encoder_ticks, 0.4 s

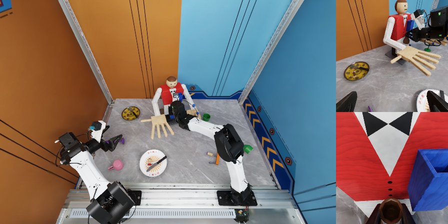R joints 39 123 94 9 27 10, 531 22 194, 93 17 -32, 18 -98 0, 26. L joints 48 59 55 -58 74 62, 249 337 285, 80 -55 -25, -57 -82 0, 94. Camera -123 55 885, 64 1 -77, 0 -100 -1
2489,3445,3117,2155,2353,2158,26,2591,2720,2672,1387,2892,2748,94

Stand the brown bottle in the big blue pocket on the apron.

2488,3447,3118,2159,2352,2158,37,2591,2720,2672,1387,2892,2748,94
